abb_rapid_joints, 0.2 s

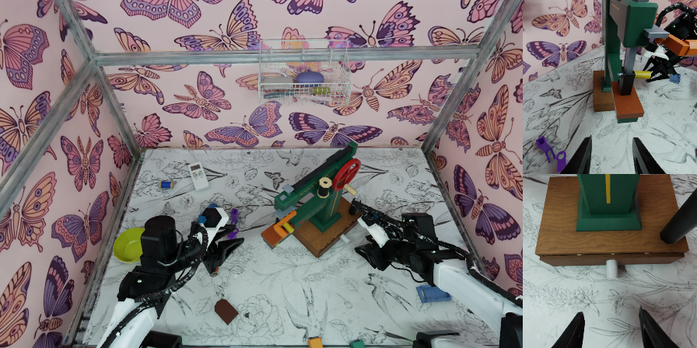R joints 4 69 29 -12 -24 -27, 285 -212 82, 53 44 -72, 63 -77 -1, 49. L joints -10 45 31 -10 45 16, 237 142 235, 52 -81 -28, -84 -55 3, 38. Camera -108 70 880, 64 1 -77, 0 -100 -2
T_ROB_R: MoveAbsJ [3.6,69.1,28.6,-11.6,-23.7,-26.8], vmax, fine, tool0;
T_ROB_R: g_MoveTo 48.6;
T_ROB_L: MoveAbsJ [-10.1,44.8,30.7,-10.1,44.9,16.0], vmax, fine, tool0;
T_ROB_L: g_MoveTo 38.1;

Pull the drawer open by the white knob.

T_ROB_R: g_MoveTo 47.8;
T_ROB_L: MoveAbsJ [-10.2,44.3,32.2,-10.6,46.2,16.5], vmax, fine, tool0;
T_ROB_L: g_MoveTo 37.3;
